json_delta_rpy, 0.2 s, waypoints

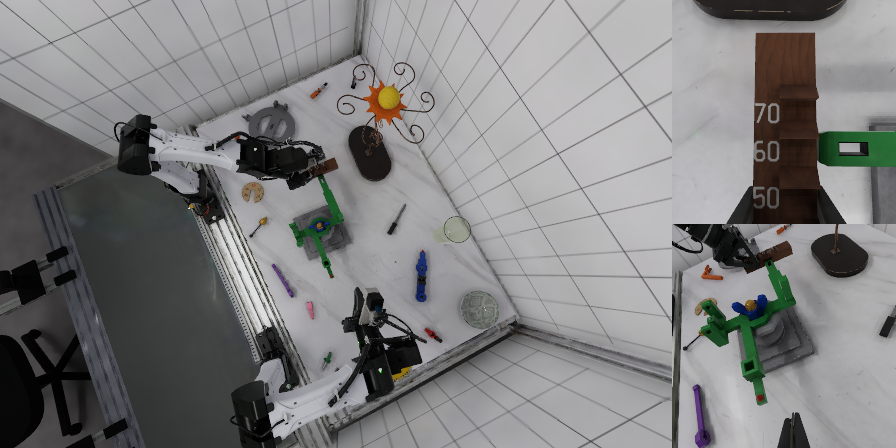R 322 -219 209, 21 84 -50, 89 -37 -25, 0. L 357 181 104, 51 -3 -86, -7 -100 0, 35. Camera 297 -149 976, 8 16 -98, 89 -45 0

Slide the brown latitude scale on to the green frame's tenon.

{"right": {"position": {"x": 0.5, "y": -0.1, "z": 0.1}, "rotation": {"roll": -0.2, "pitch": 0.1, "yaw": 0.0}}, "left": {"position": {"x": -1.6, "y": -1.1, "z": -3.1}, "rotation": {"roll": 0.6, "pitch": 0.3, "yaw": 0.4}, "grip": 0.00}}
